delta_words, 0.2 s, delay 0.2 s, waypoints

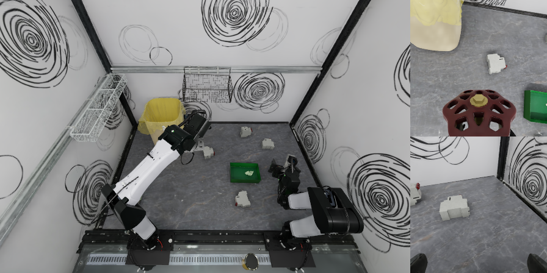R 420 787 476, 28 24 93, 95 5 -30, 93. L -56 584 456, -1 79 62, 99 -7 10, 31. Camera 888, 0 76 65, 100 0 0

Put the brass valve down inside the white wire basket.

R right 0 L left 131 up 82 near 1 tipaway 11 ccw 3 close 31
